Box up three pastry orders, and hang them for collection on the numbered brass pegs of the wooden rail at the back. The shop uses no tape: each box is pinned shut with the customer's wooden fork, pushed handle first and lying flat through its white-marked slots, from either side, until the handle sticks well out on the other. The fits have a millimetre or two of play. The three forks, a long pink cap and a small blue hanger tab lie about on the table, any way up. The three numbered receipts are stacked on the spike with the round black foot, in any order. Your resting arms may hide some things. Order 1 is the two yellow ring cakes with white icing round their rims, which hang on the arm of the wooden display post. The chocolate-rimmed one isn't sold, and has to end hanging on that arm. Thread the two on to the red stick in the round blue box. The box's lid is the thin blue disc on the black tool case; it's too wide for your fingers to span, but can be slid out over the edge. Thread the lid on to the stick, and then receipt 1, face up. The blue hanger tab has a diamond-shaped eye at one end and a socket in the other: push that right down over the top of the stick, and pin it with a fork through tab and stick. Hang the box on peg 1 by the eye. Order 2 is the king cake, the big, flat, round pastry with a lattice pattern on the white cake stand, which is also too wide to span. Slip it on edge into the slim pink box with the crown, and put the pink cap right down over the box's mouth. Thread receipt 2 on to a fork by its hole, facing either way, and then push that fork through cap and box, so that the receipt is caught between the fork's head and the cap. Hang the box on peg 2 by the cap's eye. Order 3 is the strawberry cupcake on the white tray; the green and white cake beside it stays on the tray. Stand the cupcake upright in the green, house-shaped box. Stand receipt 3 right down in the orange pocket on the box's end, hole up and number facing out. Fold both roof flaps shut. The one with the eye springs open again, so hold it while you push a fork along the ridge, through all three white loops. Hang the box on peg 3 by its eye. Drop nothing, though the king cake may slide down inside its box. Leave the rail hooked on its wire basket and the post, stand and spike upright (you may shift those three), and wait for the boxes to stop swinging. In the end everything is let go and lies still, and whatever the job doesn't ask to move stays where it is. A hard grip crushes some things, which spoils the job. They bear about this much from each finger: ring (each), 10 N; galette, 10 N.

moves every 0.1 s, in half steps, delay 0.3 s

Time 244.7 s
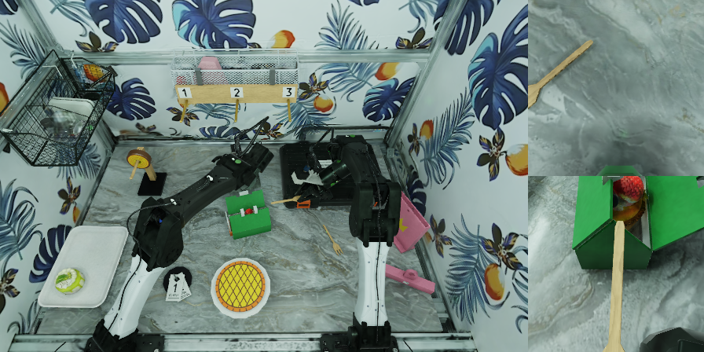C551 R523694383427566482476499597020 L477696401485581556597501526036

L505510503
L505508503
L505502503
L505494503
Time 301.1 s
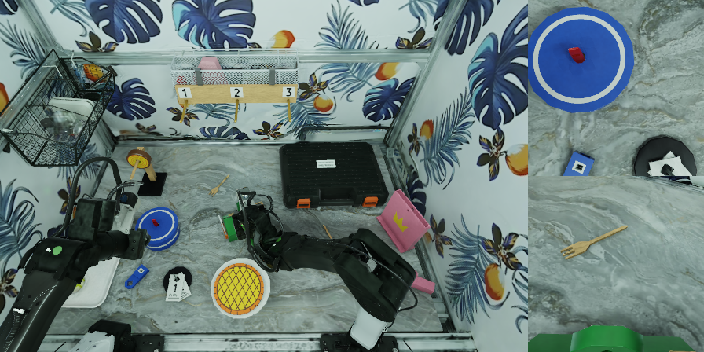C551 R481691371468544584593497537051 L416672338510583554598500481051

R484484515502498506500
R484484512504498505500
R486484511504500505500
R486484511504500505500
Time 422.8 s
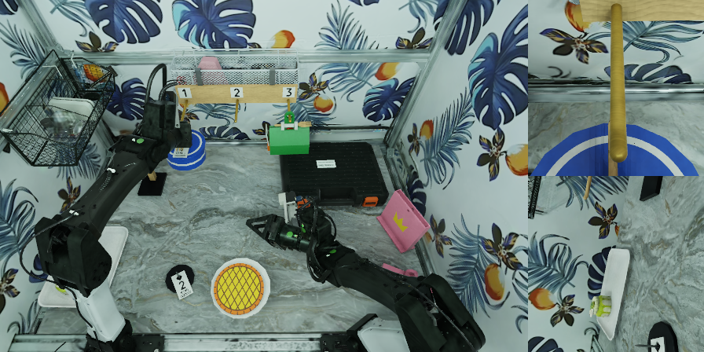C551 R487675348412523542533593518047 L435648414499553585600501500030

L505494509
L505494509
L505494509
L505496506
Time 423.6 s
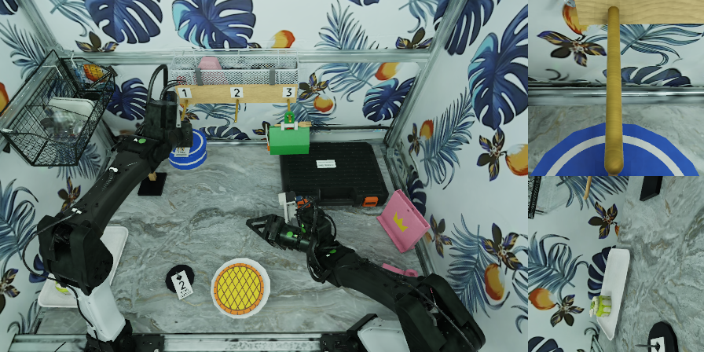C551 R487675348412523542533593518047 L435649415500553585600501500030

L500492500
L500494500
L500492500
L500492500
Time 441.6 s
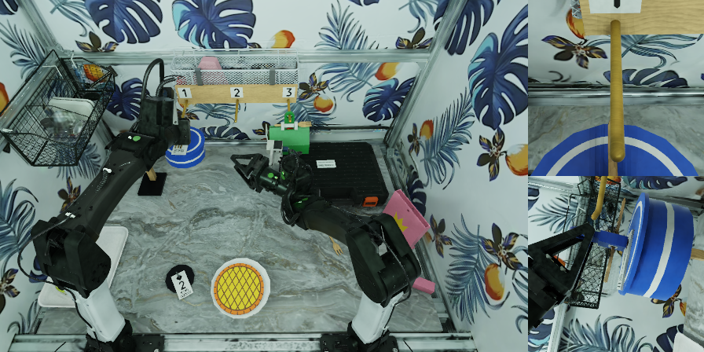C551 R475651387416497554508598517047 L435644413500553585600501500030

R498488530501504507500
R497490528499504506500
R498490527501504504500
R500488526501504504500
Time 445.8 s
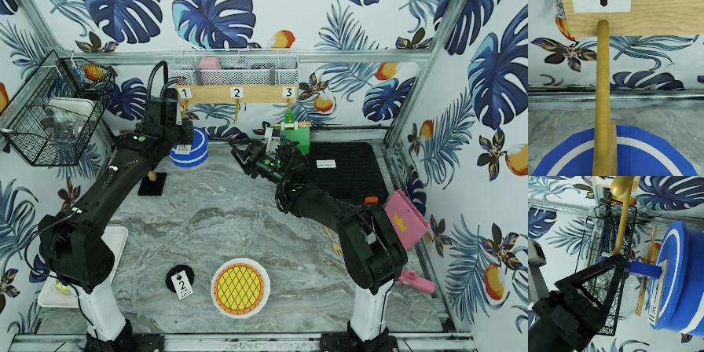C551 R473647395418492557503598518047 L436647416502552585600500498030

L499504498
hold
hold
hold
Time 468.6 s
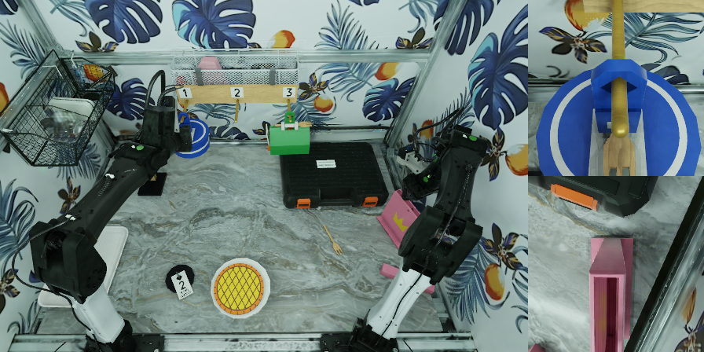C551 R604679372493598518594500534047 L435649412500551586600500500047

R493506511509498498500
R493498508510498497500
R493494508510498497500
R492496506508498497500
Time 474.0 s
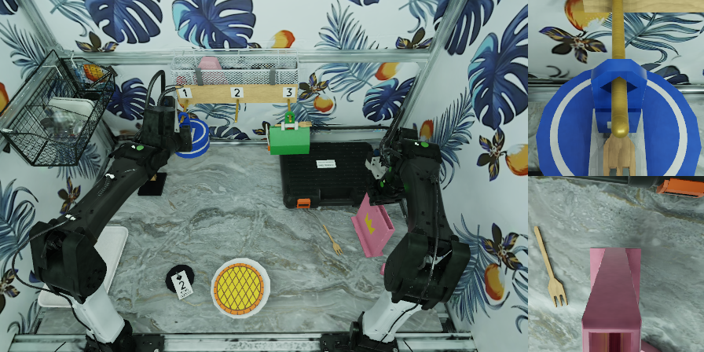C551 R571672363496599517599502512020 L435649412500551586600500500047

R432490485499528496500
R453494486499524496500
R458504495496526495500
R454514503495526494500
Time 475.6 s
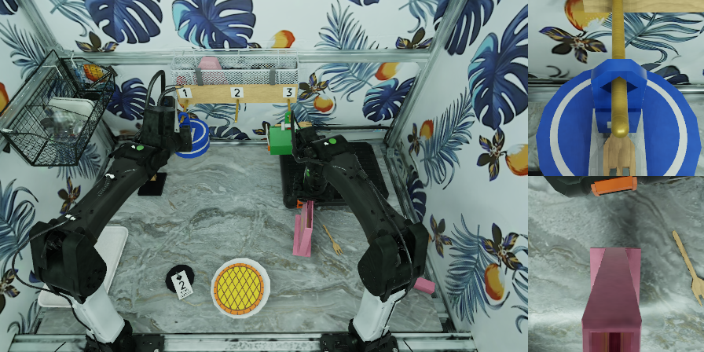C551 R524673366500599517599502485020 L435649412500551586600500500047

R440514530504520489500
R447516524503516490500
R454524529505512493500
R466528532506508495500
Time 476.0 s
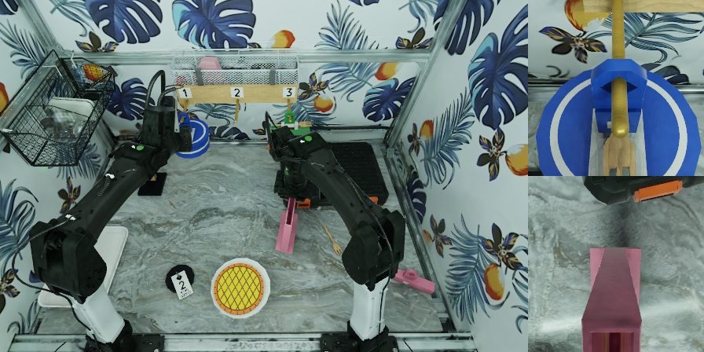C551 R512674369502598518598502480020 L435649412500551586600500500047

R476524531508506494500
R482534532509504495500
R490540529508504494500
R497540525507504492500
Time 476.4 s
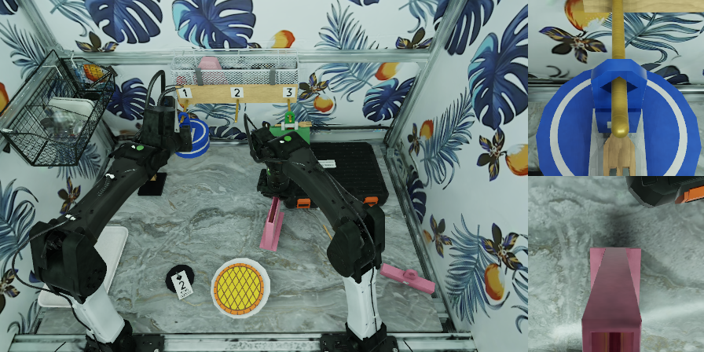C551 R504676371501598519597503478020 L435649412500551586600500500047

R505544516503504490500
R509546511500504490500
R512546506499504488500
R511536507500504490500
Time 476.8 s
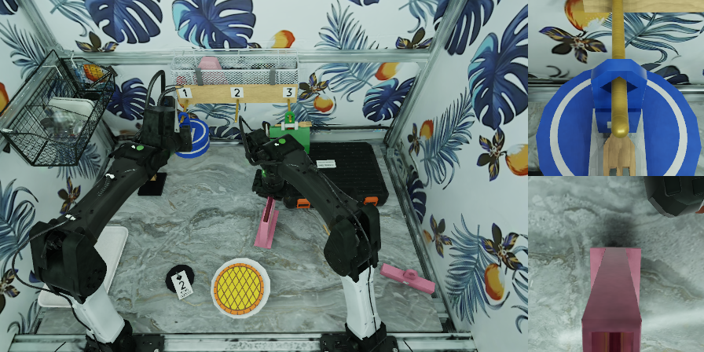C551 R501679373500598521597505478020 L435649412500551586600500500047

R510532510503504490500
R509532511504504492500
R510530510503502490500
R512526506503502490500
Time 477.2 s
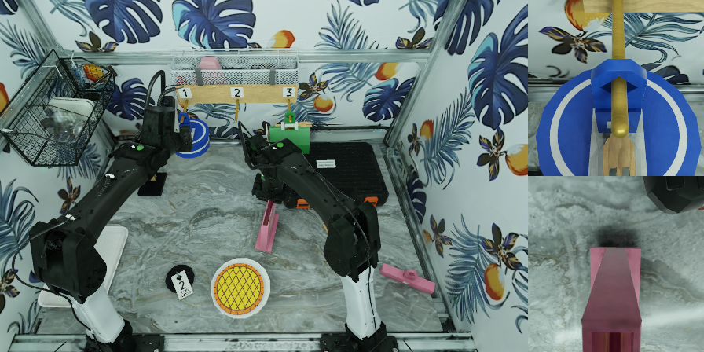C551 R502683372501598520597504477020 L435649412500551586600500500047

R514522504501502492500
R514520504501502492500
R514514504501502492500
R512510506503502490500
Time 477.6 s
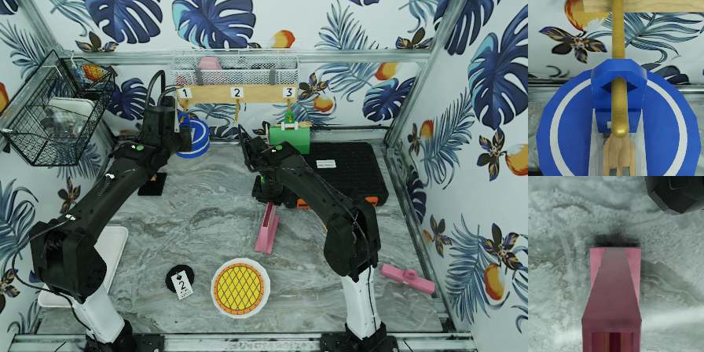C551 R502686372501598519597503477020 L435649412500551586600500500047

R512510506503502490500
R513510507503502490500
R513510507504502492500
R512510506502502493500
R508510504
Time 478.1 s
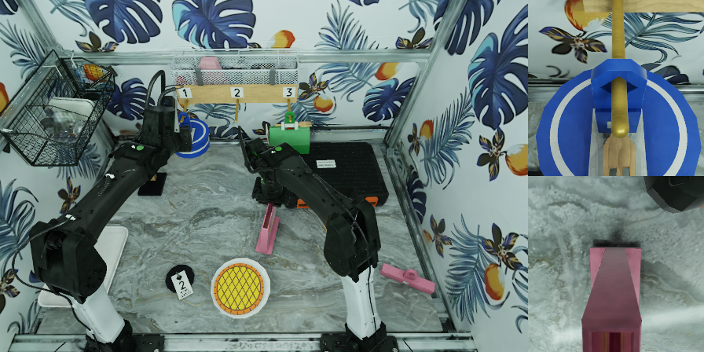C551 R502686372502598519597502477020 L435649412500551586600500500047

R505506503
R502504503
R501504502
R500504500
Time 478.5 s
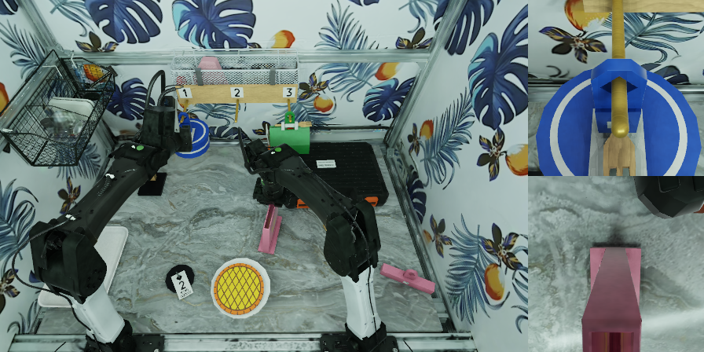C551 R503687373505598520597500477020 L435649412500551586600500500047

R500504500
R500504500
R500504500
R500504500
R500504500
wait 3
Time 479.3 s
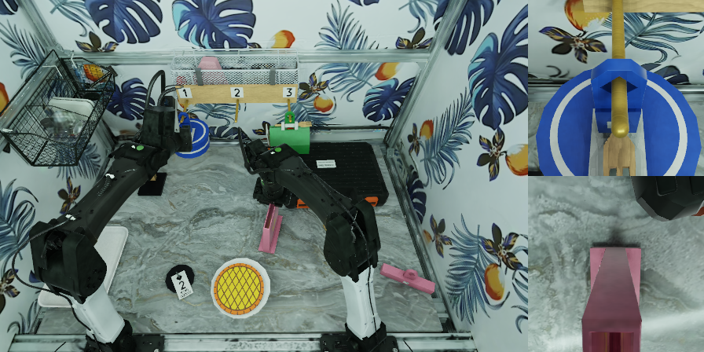C551 R503687373505598520597500476020 L435649412500551586600500500047

R500502500500500500526
R500502500500500500526
R500502500500500500516
hold
hold
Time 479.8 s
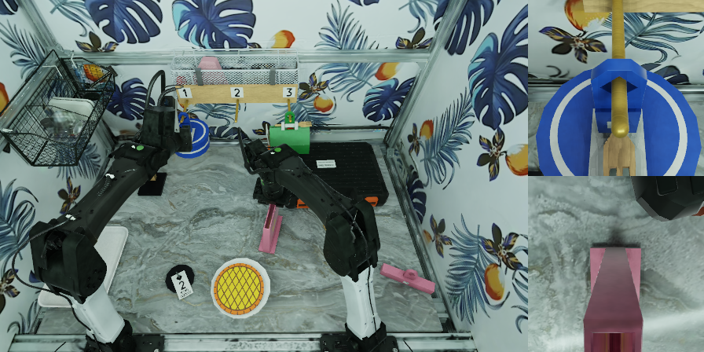C551 R503687373505598520597500476045 L435649412500551586600500500047

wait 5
R506494488492500496500
R511486479485500491500
R501448479492492496500
R489410483502486506500
R476410486510470513500
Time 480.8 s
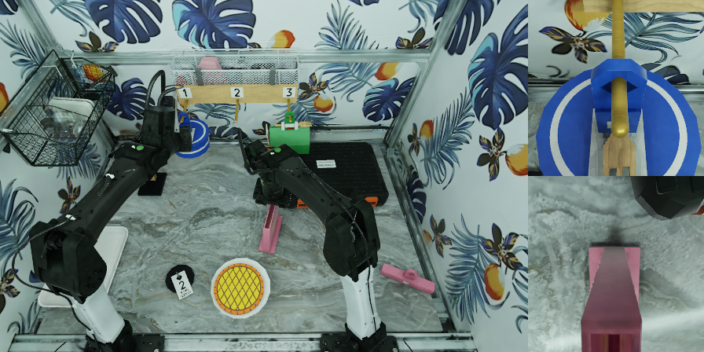C551 R504688372507598518597497476045 L435649412500551586600500500047

R466428486512458516500
R465448474511448514500
R464454470512442516500
R464460467514438517460
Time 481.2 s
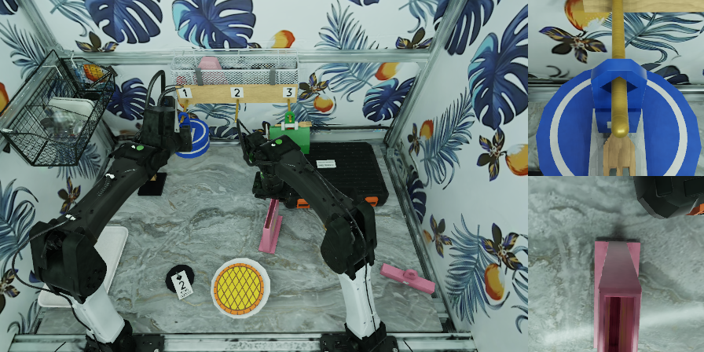C551 R502679372503598520599500484045 L435649412500551586600500500047

R462460469515436519460
R462460469515436519475
R459460471516434520500
R460462468515434522500
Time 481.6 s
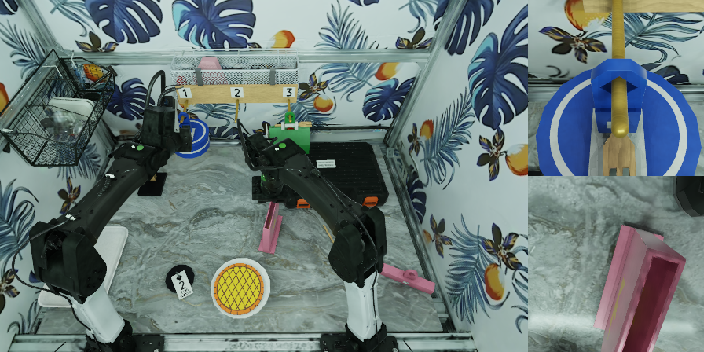C551 R499677367493597521599505509003 L435649412500551586600500500047

R458462467515434522500
R458462467515434522500
R458460467515434522500
R460462465516434523500
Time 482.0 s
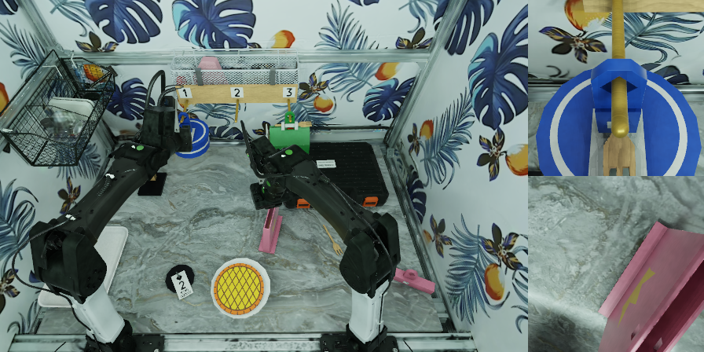C551 R497676363481596520593511536000 L435649412500551586600500500047

R460462463516434523500
R460464463516434523500
R460464463516434523500
R460466463516434523500
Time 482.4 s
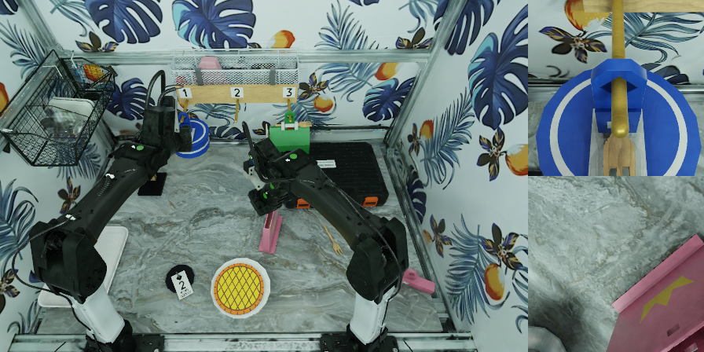C551 R493675359470594516578515561000 L435649412500551586600500500047

R463468460516434523500
R463476460513434523500
R463484460510434523500
R465484459511434524500
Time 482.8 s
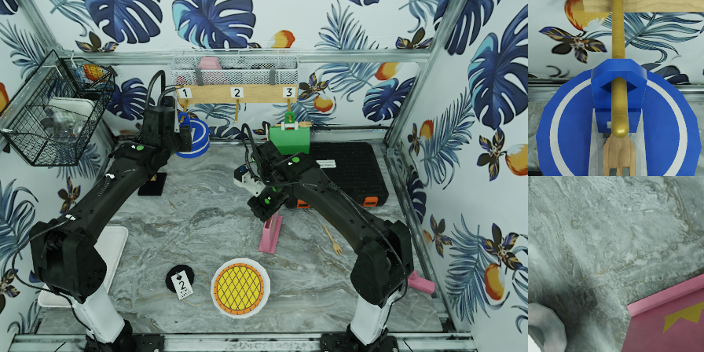C551 R490675355460591509557517580000 L435649412500551586600500500047

R465484459511434524500
R465484459511434524500
R465480459513434526500
R465488456510434523500
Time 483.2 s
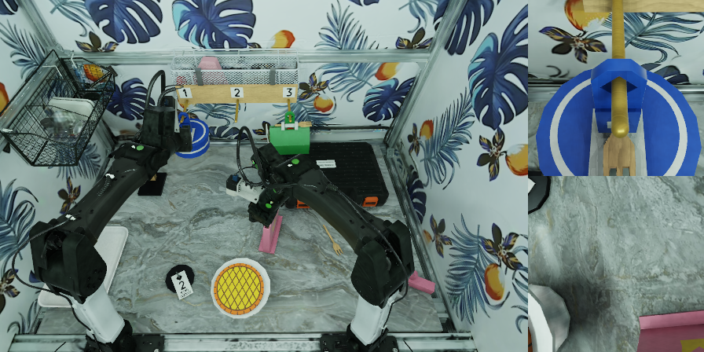C551 R487675351453588500531517593000 L435649412500551586600500500047

R467494452507434522500
R469500451506434521500
R470498450506434521500
R470496450506436521500
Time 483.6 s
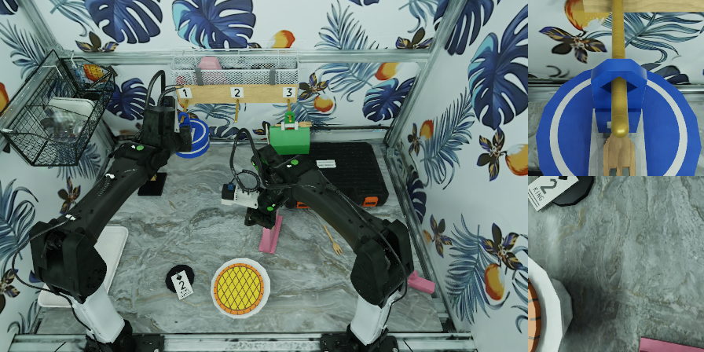C551 R484675347448585491503512599000 L435649412500551586600500500047

R469494451505436522500
R468490454505436522500
R470486455505436522500
R476482460502452519500
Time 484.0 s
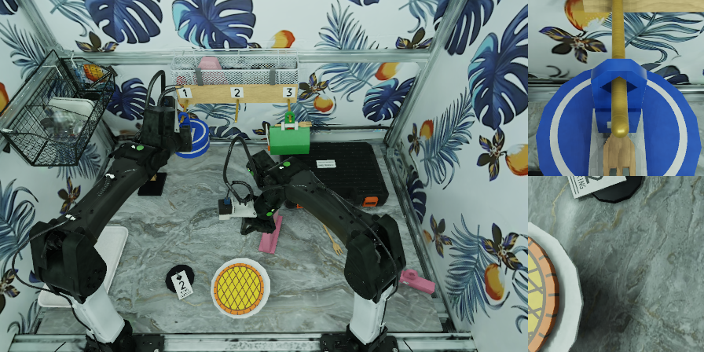C551 R481679342448583478474509596000 L435649412500551586600500500047

R479482461501456517500
R483484462498462517500
R480484465498464517500
R480488468497466515500
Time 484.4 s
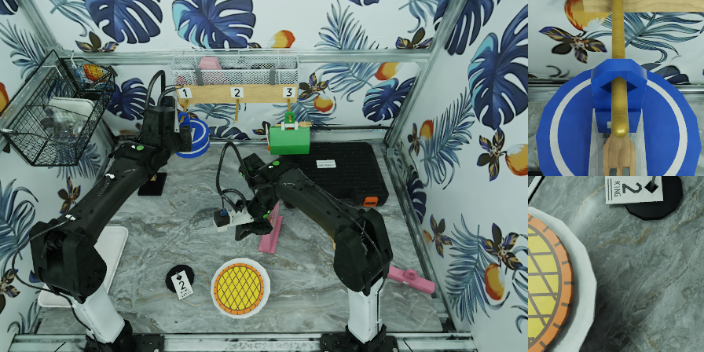C551 R478680339450581469452504587000 L435649412500551586600500500047

R478486469496468514500
R480484472497474512500
R483482475496482511500
R484482477495488509500
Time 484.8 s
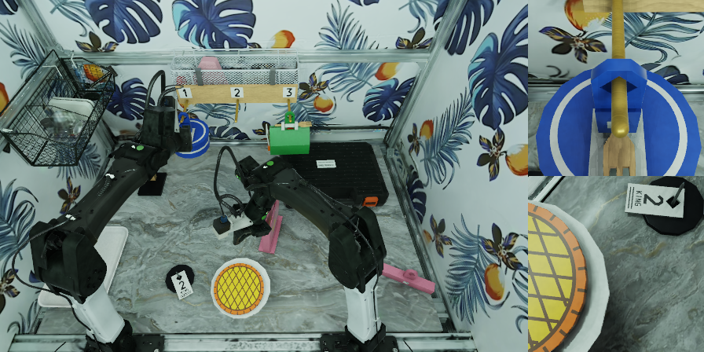C551 R476681337453580463439501579000 L435649412500551586600500500047

R487480480492492509500
R488480481492494509500
R488480481491494507500
R488480481492494506500
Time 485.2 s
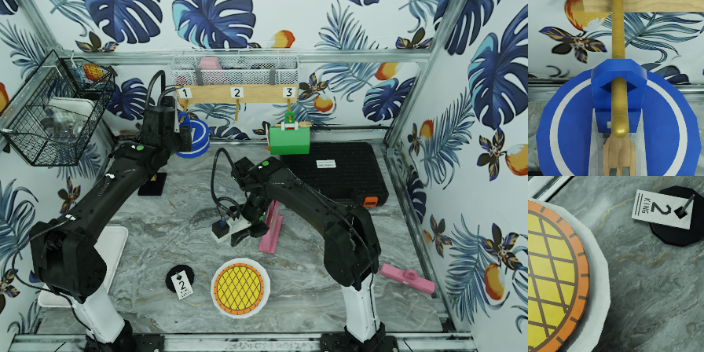C551 R475682337454580462435499576000 L435649412500551586600500500047

R489480483492494506500
R492484483492496506500
R497490487494498505500
R499494493
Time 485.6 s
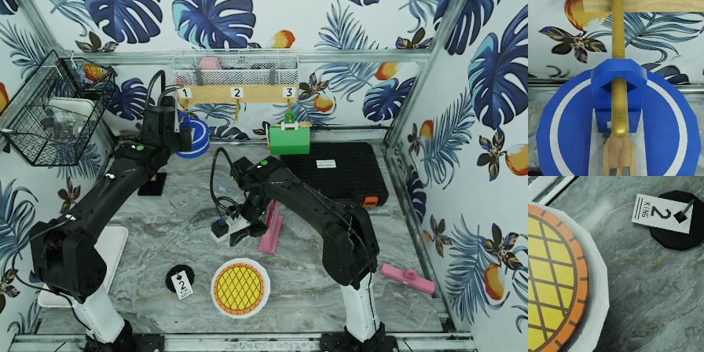C551 R474681336453579460434499575000 L435649412500551586600500500047

R500498497
hold
hold
hold
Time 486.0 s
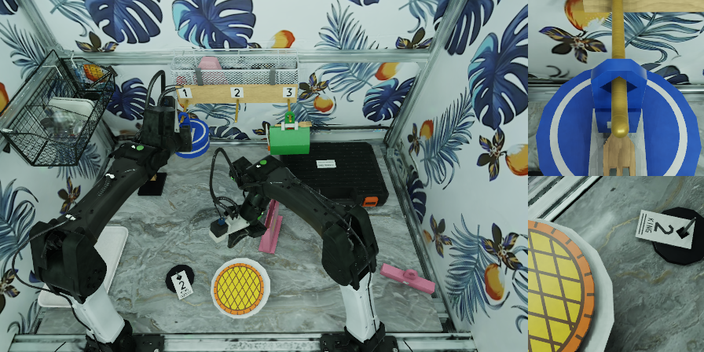C551 R474679334452576457433500574000 L435649412500551586600500500047

R489512499503498500500
R478522495
R460532485503494500500
R450544478503490500500
R447552475502490499500
R453552479502492499500
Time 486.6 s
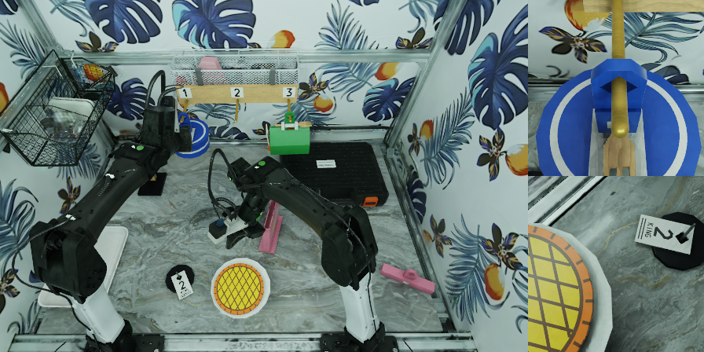C551 R471680333452576457431498572000 L435649412500551586600500500047

R469540489
R479538496502498499500
R488538497
R490536497
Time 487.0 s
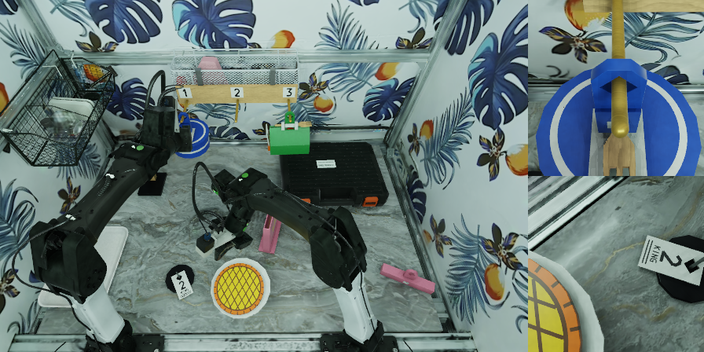C551 R464686327455576453426498567000 L435649412500551586600500500047

R496536495
R499530496
R503528498
R503522498
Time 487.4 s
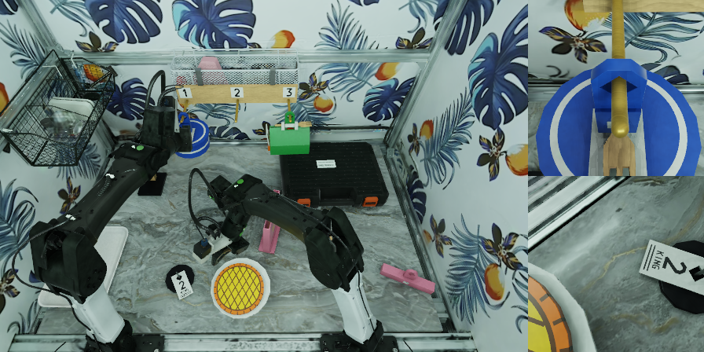C551 R462690326456576453425497566000 L435649412500551586600500500047

R503514498
R504508499503502500500
R506502498
R506498498503502500500
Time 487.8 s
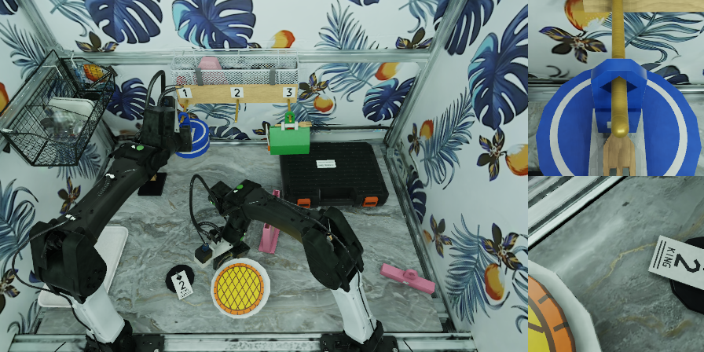C551 R464694325457576452425500566000 L435649412500551586600500500047

R506498498
R506498498
R506498498
R507498499
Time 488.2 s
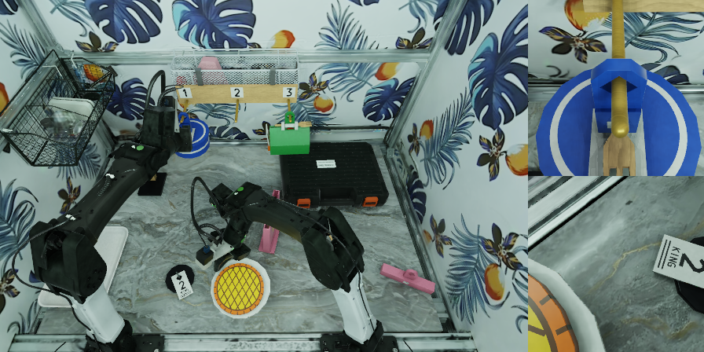C551 R464695325457576451425500566000 L435649412500551586600500500047

R506498501
R506498501
R506498501
R504498502
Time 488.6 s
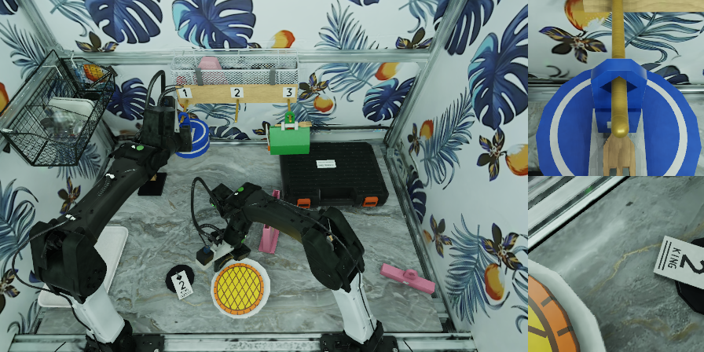C551 R464695324456576451425500566000 L435649412500551586600500500047

R502498503
R501498504
hold
hold
